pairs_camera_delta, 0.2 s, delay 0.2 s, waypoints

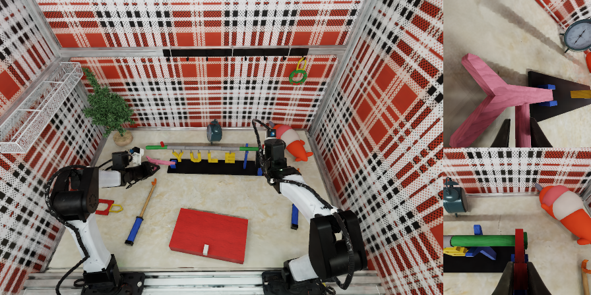R 181 21 891, 2 -30 95, 100 2 -1, 12. L -313 100 1029, 54 -9 84, 76 -38 -52, 20. Camera 882, 0 -65 -76

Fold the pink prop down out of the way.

R: position x=+1 y=+1 z=+0 rotation rx=-0.6 ry=+0.3 rz=+0.7 grip=-8 | L: position x=-1 y=+3 z=+1 rotation rx=-0.1 ry=-0.7 rz=-0.1 grip=-1
